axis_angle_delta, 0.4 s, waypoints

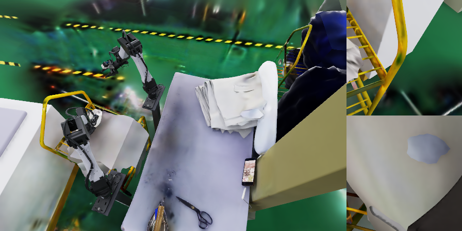R -369 -17 -92, -33 3 -94, 93 -13 -33, 8. L -414 408 47, -66 -63 -40, -75 57 35, 51. Camera 387 -390 1143, -15 48 -86, 95 31 1

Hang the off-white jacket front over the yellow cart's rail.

right position: -0.2 0.0 -1.4; rotation: 0.14 0.20 0.97 0.6; gripper: 0.0
left position: 0.0 0.0 -0.1; rotation: -0.60 -0.47 0.65 0.3; gripper: 5.0
